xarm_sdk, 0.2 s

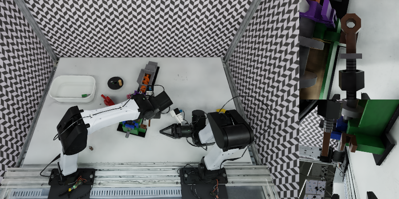R 189 -114 70, 3 99 -12, 25 -12 -96, 25. L 286 -54 116, 51 -6 -86, -7 -100 3, 20. Camera -119 -39 880, 52 -1 -85, -1 -100 1
right.set_servo_cartesian([189.5, -113.6, 69.9, -96.9, -14.7, 0.3])
right.set_gripper_position(204)
left.set_servo_cartesian([285.7, -53.6, 115.7, 178.1, -30.8, -3.0])
left.set_gripper_position(163)

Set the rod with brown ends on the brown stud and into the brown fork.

right.set_servo_cartesian([189.7, -113.6, 70.2, -96.9, -14.7, 0.3])
right.set_gripper_position(200)
left.set_servo_cartesian([283.1, -55.6, 104.2, 178.6, -29.8, -3.3])
left.set_gripper_position(0)
